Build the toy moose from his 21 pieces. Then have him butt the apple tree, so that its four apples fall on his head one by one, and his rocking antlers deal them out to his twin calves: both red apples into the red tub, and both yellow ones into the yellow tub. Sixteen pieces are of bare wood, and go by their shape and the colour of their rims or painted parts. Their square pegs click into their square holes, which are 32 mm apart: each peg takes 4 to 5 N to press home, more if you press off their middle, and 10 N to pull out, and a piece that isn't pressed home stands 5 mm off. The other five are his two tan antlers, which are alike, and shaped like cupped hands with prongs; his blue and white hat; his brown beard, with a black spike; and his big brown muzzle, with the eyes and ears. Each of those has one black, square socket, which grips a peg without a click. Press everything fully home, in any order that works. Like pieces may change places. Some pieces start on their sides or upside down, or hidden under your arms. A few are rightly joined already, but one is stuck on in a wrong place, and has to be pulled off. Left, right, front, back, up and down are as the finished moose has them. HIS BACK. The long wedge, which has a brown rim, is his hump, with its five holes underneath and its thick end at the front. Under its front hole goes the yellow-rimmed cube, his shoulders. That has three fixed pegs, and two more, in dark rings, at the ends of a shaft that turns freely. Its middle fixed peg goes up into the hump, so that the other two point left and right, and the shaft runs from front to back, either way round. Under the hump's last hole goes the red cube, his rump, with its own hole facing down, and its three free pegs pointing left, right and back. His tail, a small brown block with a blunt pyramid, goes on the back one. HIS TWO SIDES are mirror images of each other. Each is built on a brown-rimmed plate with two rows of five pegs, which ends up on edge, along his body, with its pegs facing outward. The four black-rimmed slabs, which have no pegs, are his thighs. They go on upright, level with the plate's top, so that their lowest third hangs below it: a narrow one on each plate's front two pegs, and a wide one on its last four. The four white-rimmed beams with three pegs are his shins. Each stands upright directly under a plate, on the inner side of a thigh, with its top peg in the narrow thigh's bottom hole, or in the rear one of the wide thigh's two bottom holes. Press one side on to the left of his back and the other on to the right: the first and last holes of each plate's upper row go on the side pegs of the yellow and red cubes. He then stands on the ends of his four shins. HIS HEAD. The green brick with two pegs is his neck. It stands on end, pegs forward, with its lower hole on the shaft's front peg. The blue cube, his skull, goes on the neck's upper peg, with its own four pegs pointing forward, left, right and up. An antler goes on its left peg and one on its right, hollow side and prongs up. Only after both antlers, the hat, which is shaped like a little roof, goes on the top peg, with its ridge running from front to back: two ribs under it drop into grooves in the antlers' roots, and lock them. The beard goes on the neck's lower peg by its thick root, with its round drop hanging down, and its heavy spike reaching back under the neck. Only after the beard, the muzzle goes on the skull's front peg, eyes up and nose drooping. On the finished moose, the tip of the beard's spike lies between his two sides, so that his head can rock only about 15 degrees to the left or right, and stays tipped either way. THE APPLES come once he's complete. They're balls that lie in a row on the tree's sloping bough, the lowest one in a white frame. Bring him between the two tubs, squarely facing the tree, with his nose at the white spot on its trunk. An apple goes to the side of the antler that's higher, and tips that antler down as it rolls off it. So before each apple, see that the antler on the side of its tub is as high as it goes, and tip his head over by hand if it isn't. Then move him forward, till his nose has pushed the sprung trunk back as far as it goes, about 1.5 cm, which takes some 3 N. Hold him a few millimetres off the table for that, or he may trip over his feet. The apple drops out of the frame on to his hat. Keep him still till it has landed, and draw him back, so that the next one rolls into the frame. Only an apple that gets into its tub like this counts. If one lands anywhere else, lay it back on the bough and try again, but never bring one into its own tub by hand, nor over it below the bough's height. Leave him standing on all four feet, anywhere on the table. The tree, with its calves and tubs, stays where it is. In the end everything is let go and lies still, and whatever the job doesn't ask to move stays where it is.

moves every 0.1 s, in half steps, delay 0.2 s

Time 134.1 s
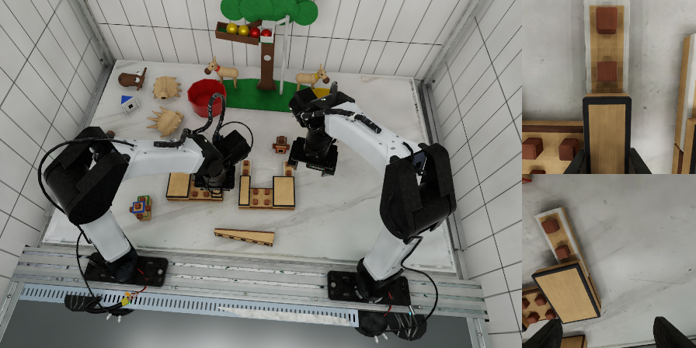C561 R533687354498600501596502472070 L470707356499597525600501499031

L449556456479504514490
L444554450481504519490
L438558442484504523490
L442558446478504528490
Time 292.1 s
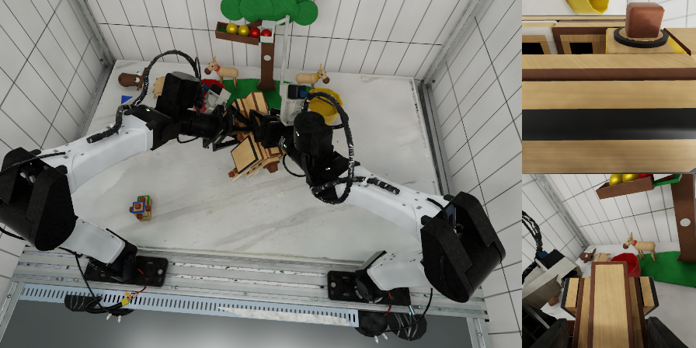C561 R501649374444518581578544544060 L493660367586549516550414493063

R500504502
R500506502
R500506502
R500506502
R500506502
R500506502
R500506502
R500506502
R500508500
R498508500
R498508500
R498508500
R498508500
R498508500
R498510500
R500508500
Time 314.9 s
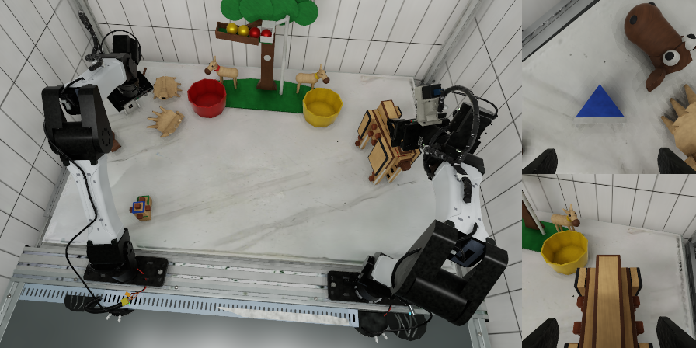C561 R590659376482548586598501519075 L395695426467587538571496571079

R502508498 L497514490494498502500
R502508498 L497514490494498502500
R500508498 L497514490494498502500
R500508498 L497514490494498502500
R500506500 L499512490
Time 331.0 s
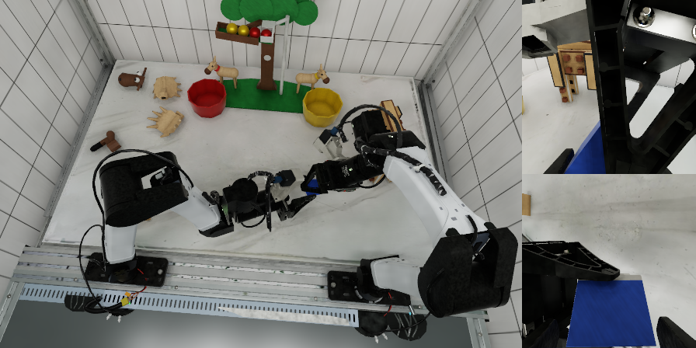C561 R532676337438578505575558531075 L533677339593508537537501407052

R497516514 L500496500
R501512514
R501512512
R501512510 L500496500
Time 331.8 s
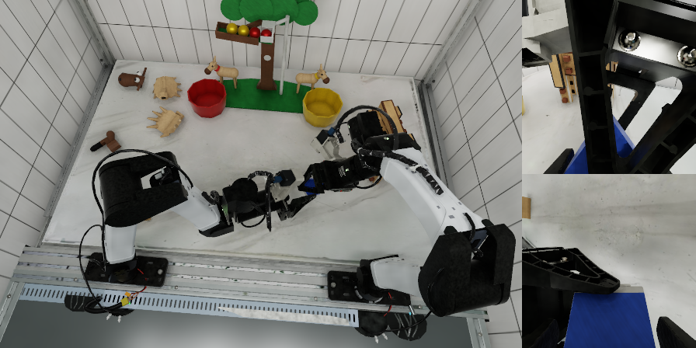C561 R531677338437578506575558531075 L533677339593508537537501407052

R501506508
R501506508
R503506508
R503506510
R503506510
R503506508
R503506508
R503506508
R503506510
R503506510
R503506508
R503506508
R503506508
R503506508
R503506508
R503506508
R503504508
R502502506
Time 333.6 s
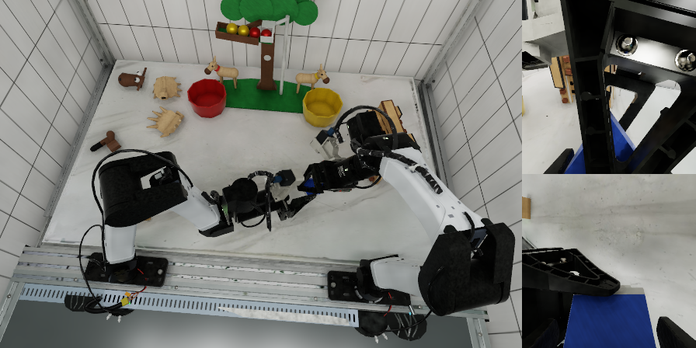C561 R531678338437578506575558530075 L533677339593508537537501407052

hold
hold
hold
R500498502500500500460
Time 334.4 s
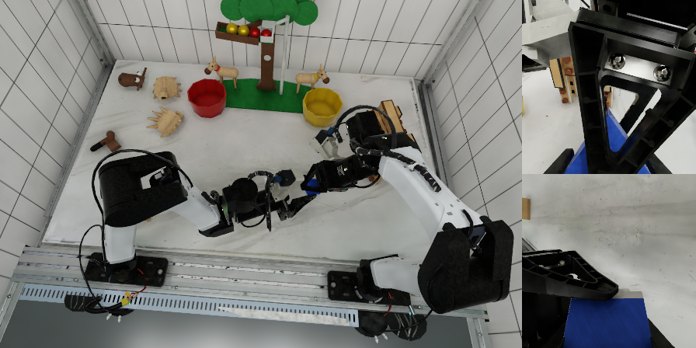C561 R531678338437578505575559530047 L533677339593508537537501407052

R502500504502502498460
R504500504
R504500504
R504500504
R504500504
R504500504
R504500504
R504500504
R502500502
L500500500500500500523
L500500500500500500523
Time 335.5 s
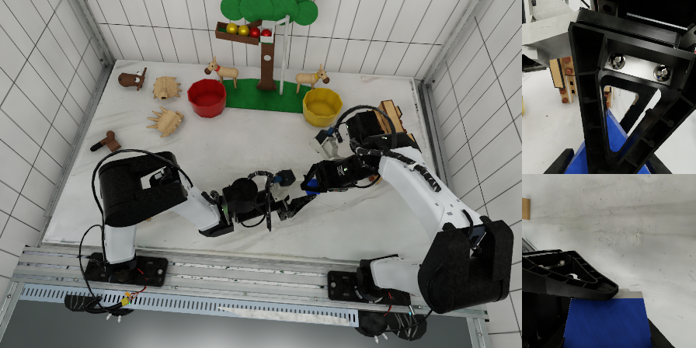C561 R531678338437578506575559530047 L533677339593508537537501407053

L500500500500500500521
R498496498
R498496496
R496496494
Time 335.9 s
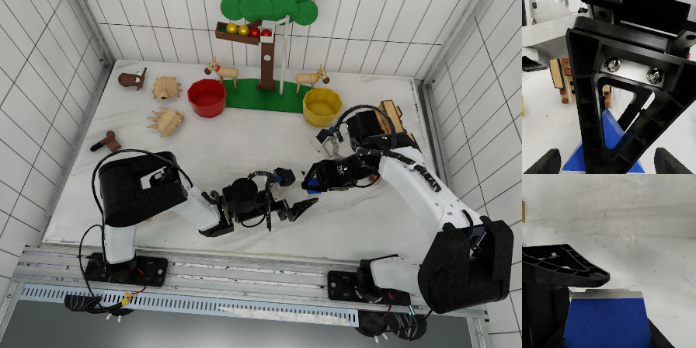C561 R532678339439579507577557529047 L533677339593508537537501407074

R496496494
R498496494
R498498494
R496498494
R496498494 L475500492
R498498494 L453498481
R498498494 L433498487498496502500
R498498494 L430494499498494502500
R496498494 L438504551495482510500
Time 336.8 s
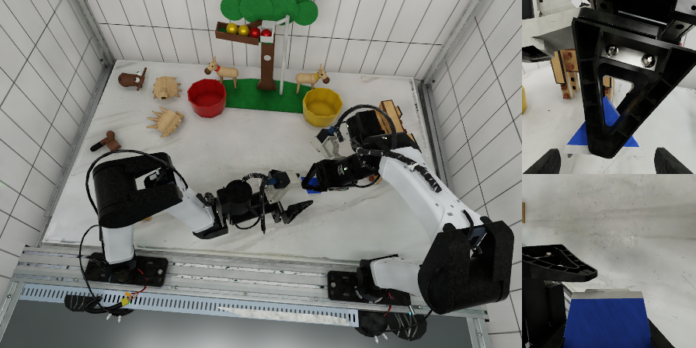C561 R532678339439579508577557529047 L527678336592510537537501407074

R496498494 L445518594491472519500
R498498494 L438534635484464529500
R498498494 L430548645479460538500
R498498494 L418546640475460538500
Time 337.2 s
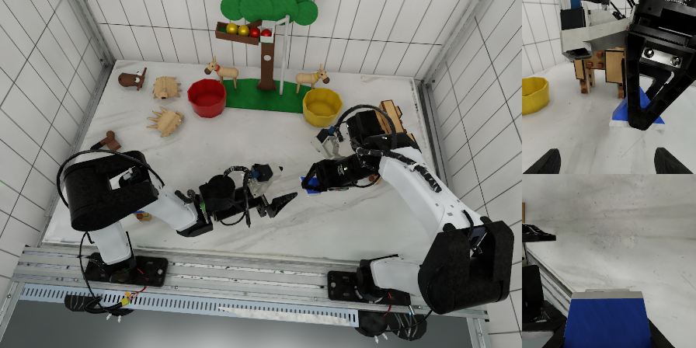C561 R532678339439579508577557529047 L515676351585516550550501414074

R496498494 L407546631471460538500
R487494519498496496490 L388550616467460539500
R479492546499494490490 L378548607463460539500
R458494587500492478490 L362544590458460535500
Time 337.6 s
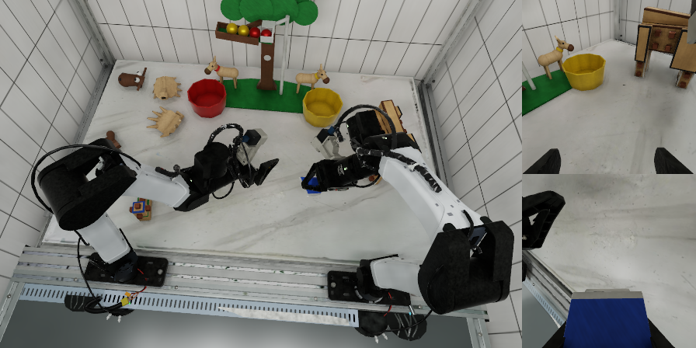C561 R532678340439579508577556529047 L503678371570530564567502426074

R446498612502494470490 L353538577458460533500
R431514623503496464490 L344534556454460529500
R425526624505498460490 L340530540452460528500
R416542614505500458490 L335524518452460524500
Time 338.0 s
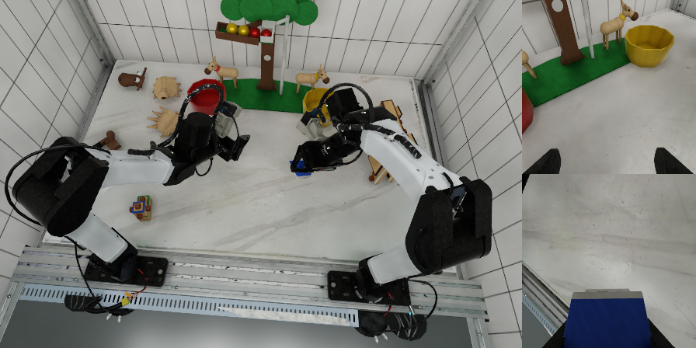C561 R520678359451587507582544536047 L476680389545551573584502446074

R412554607507500457490 L334518500449460522500
R408566591509502459490 L332514476449460518500
R406576581511502461490 L333508462447458516500
R406582565513504463490 L337504438447458512500
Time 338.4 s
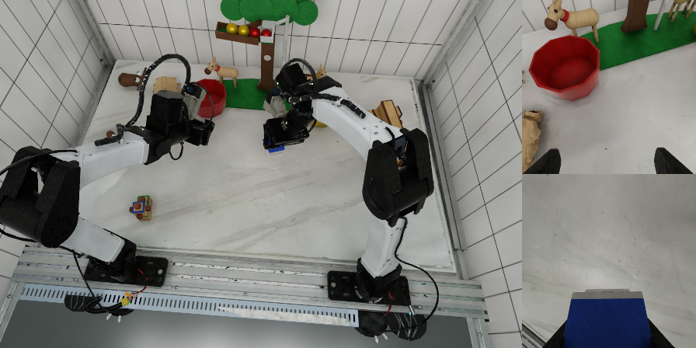C561 R505684376465593510587528541047 L453679393525566571594502465074

R408584555515504465490 L342500421444458508500
R430578535514504471490 L354496398444458504500
R454572523510504475490 L363490384442456502500
R483564513507506481490 L382486364442458498500
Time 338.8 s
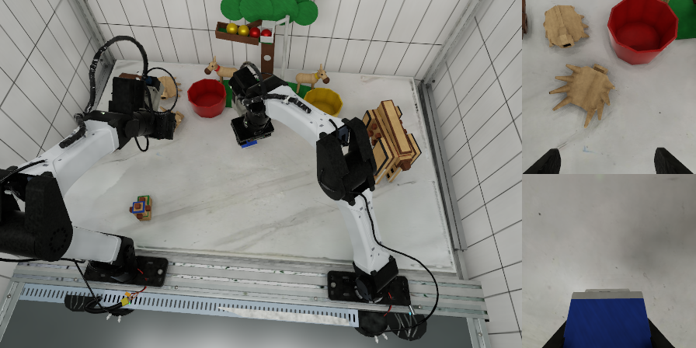C561 R486696385479596518589512544047 L426676387506579561599501489074

R495556514505506488490 L393482349441456494500
R501554510503504492490 L416482342445458492500
R500560506 L436482342447462490500
R502556500 L462486366455470489500
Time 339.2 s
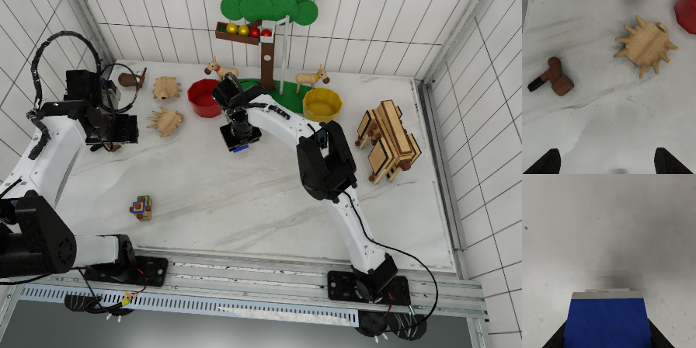C561 R484702387485596522590505543047 L406671370493590543599501513074

R502548498498500494490 L478490389461476489500
R500536498 L494500424471486490500
R500530498 L502502450479492491500
R502532496498500494490 L506502468485496493500
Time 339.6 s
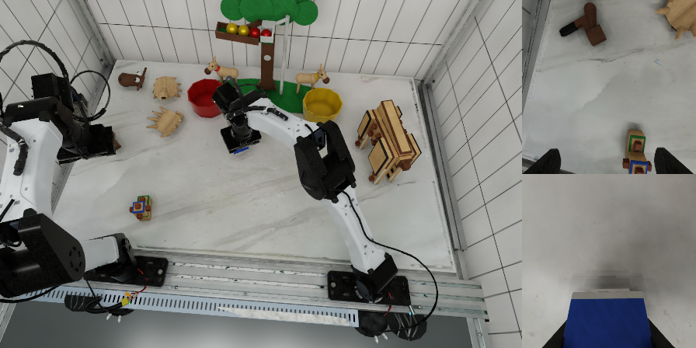C561 R484705387485596522590504543047 L399668355491595529597501526074

R504532494496500494490 L504500476488496495500
R504532494496500494490 L503500480490496495500
R504532494496500494490 L501498482492496495500
R504532494496500494490 L501498484492496497500
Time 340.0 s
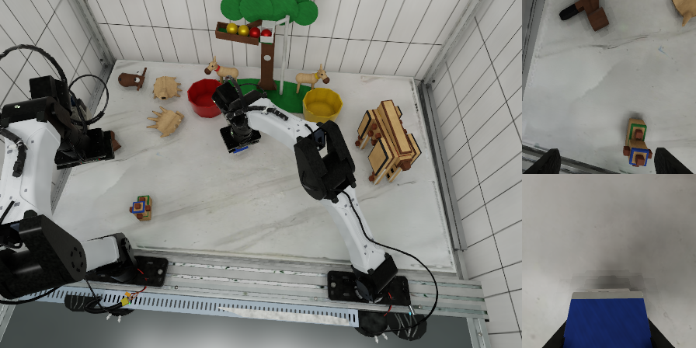C561 R483705387484596523590505543047 L400668353492596526597501526074

R504532494496500494490 L501498484492496497500
R504530494496500494490 L501498484492496497500
R504520494 L501498484492496497500
R502508496 L501498484492496497500
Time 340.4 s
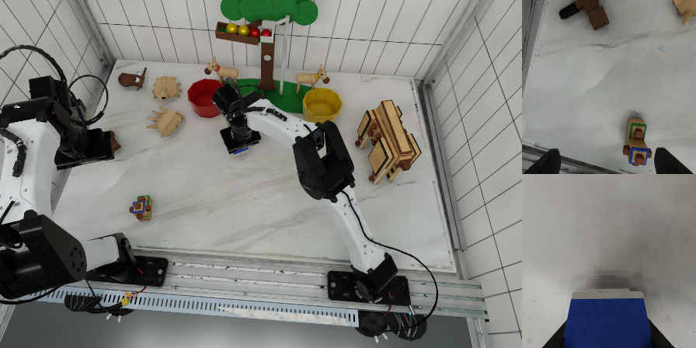C561 R484708387486597521590504542047 L400668353493596526597500526074

L501498484492496497500
L501498484492496497500
L501498486494498496500
L501502490494498496500
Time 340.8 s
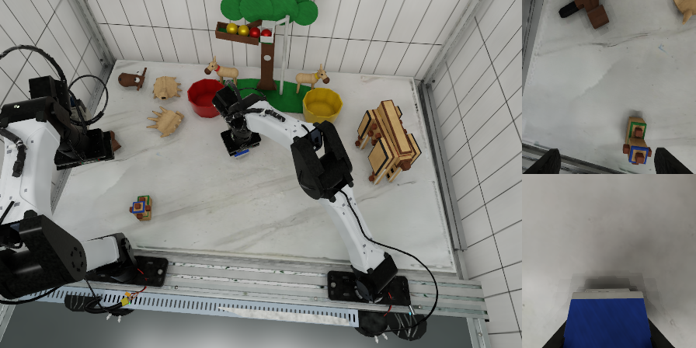C561 R484709387487597521591503542047 L400668352493596525597500526074

L502504494
hold
hold
hold
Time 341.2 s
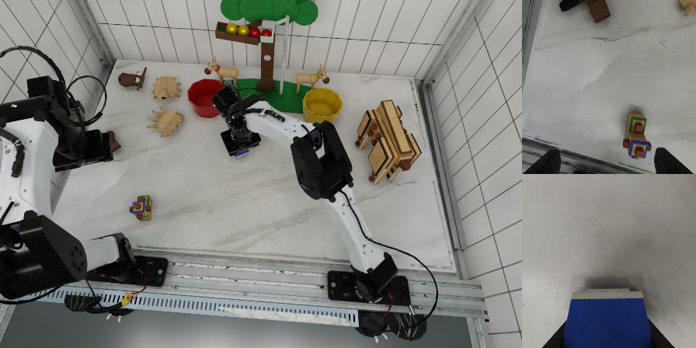C561 R484709387487597521590503543047 L400668351493597524596500527074

hold
hold
hold
hold
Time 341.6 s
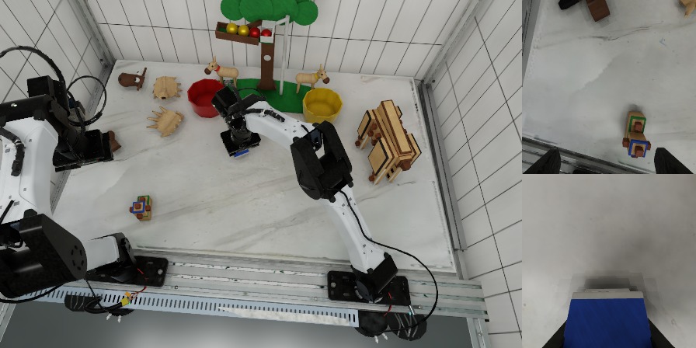C561 R484709387487597521590503543047 L400668351494597523596500527074

hold
R500502500
R500506500502500502490
R500510500
R498510502506500502490
R498504504
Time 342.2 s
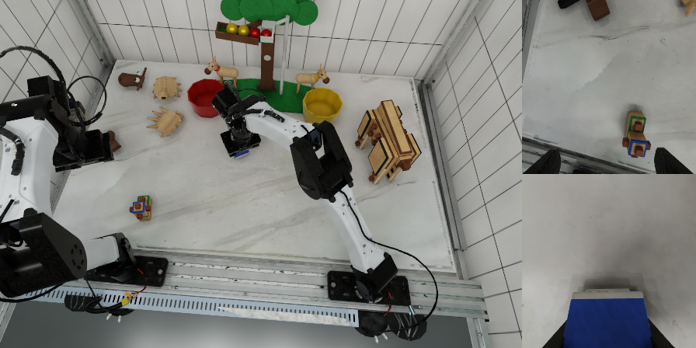C561 R484711386487597521590503543047 L400668351494597523596500527074

R498504504
R496504504
R498504504
R498504504
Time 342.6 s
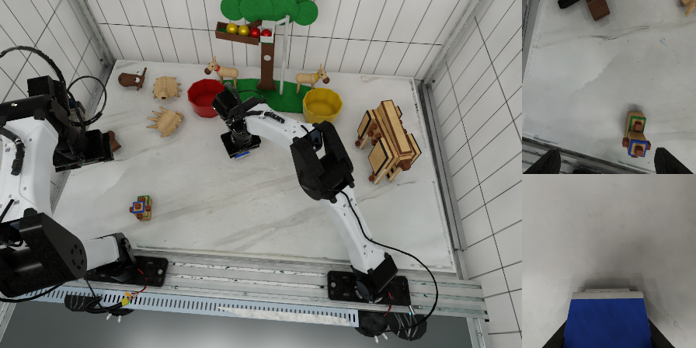C561 R484711386487597523590502543047 L400668351494597523596500527074

R498504504
R498504504
R496504504
R498504504
R498504504
R498504504
R498504504
R498504504
R498504504500500502523 L514524501490504497494
R498504504500500502523 L528550504479508491494
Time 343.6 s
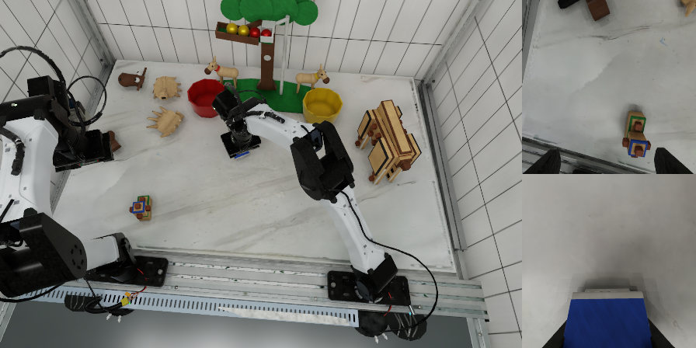C561 R484711386487596523590502543048 L400668351494597522596500527073

R496504504500500502521 L552590496459512487486
L571620485447516484489
L578630464439516486492
L575622452441514490500
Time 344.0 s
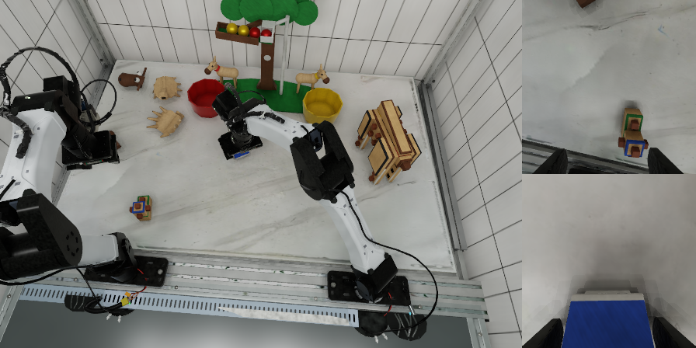C561 R484711386486596523590502543069 L408681351501600501598499519058

R502482496 L557590454454510495500
R505464492 L541566457464506499500
R507444485 L524536466478502500500
R511424481 L512520473486500501500
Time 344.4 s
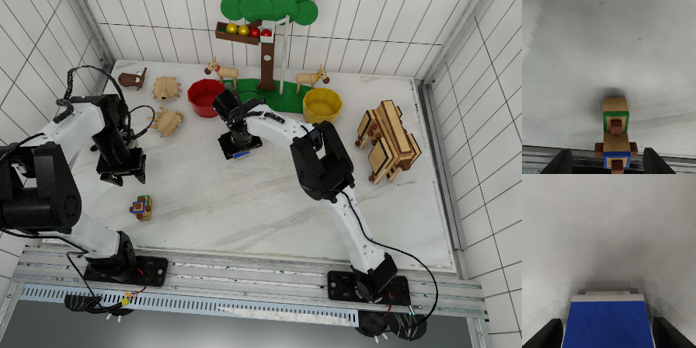C561 R484711386487596523590502543069 L416695347504598479599499512056

R509412481 L506510477492498501500
R505402486504500504500 L504510478492498501500
R499416490504500504500 L504510476492500501500
R498434494 L504510476490500501500
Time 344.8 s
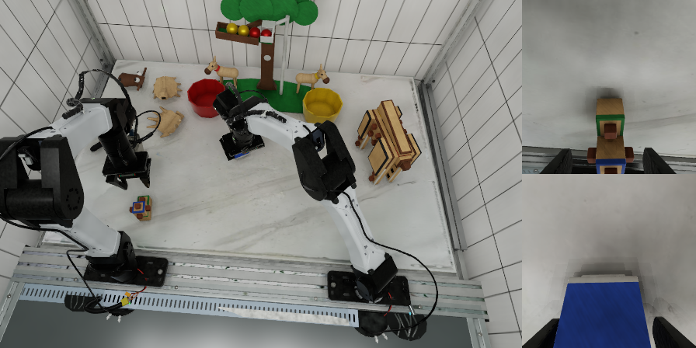C561 R486707384488597521591502542069 L417696347504597478599499513056

R496446496 L504510474490500501500
R498450498504500504500 L504508476490500501500
R496450500506500504500 L504508476490500501500
R494450502506500506500 L504508476490500501500
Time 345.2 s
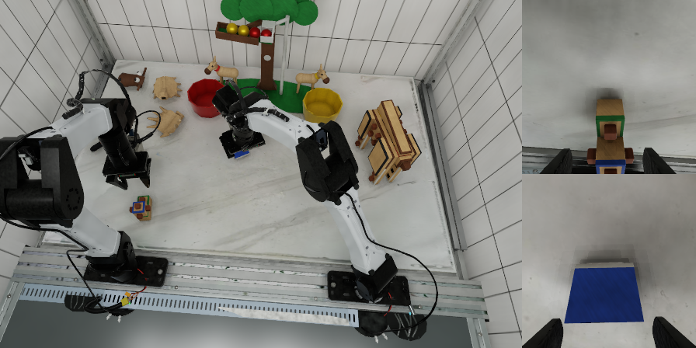C561 R486705383489597520591501542069 L417696347504597478599499513056

R494450502506500506500 L504508476490500501500
R494450502506500506500 L504508476490500501500
R494450502506500506500 L504508478492500501500
R494450502506500506500 L503506482494500498500
R494450502506498506500 L501502488
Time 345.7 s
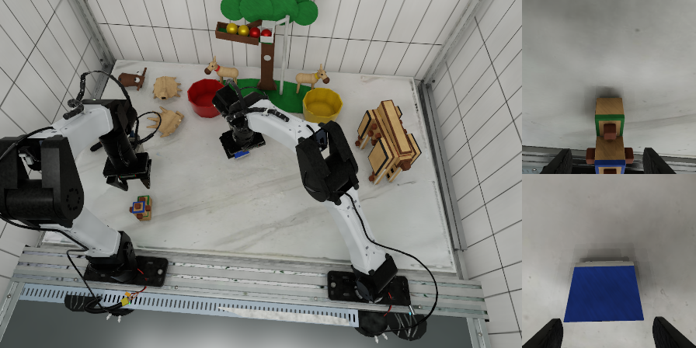C561 R486705383489597520591501542069 L418697345503597476599500513056

R494452504506498506500 L501500492
R494460504506500504500 L501500492
R496474502 L502498494
R498484500 L500498494
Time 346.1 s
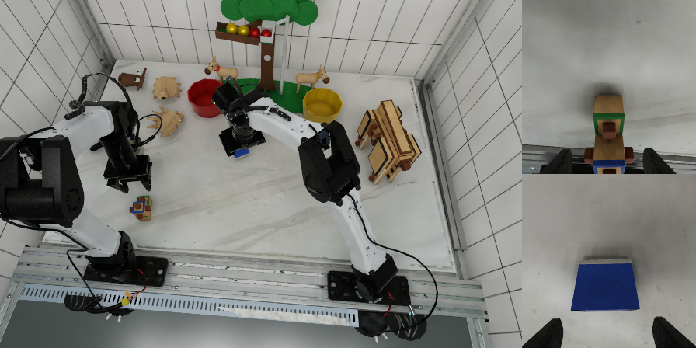C561 R486701383487597522591502542069 L418697344504597475599500513056

R500486500 L500498494
R500484502 L500498494
R500484502 L500498494
R500484502 L500498494
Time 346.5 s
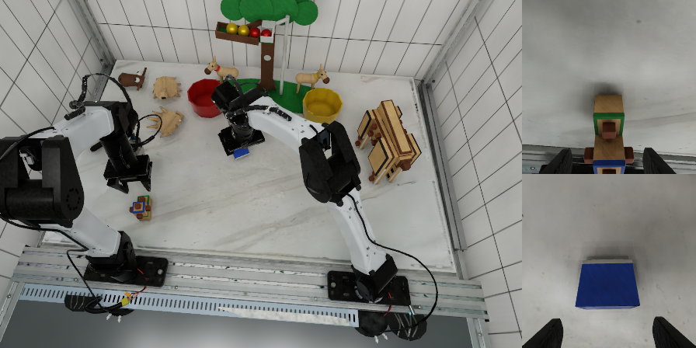C561 R486701383488597522591502542069 L418697344504597475599499513056

R500484502 L502498494
R500486502 L502500496
R500486502
R498484502
R500484502
R500484502 L501518492
R498484502 L501536488
R498486502 L501532492
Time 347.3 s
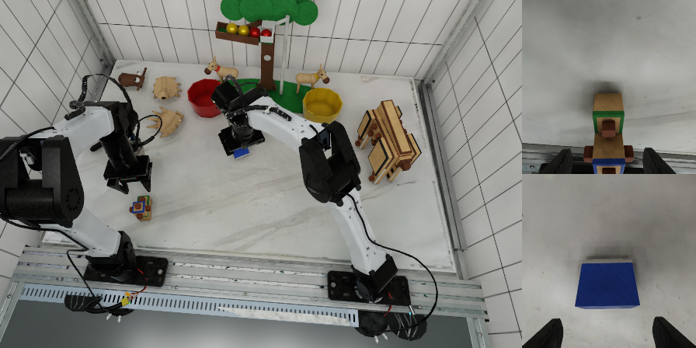C561 R486701383488597522591502542069 L418699342504596473599499513056

R498484502 L502532502504502502500
R500484502 L503532510506502502500
R500484502 L503530508
R498484502 L501530508
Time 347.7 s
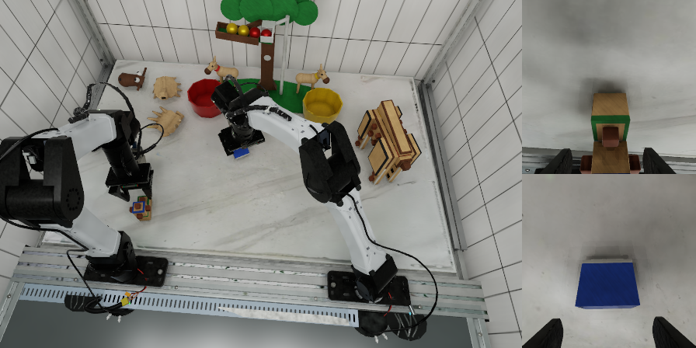C561 R486701383488597522591502542069 L418703340504596472599500512056

R500486502 L501526510
R500484504 L501526508
R498484502 L501520508
R500484502 L501518510
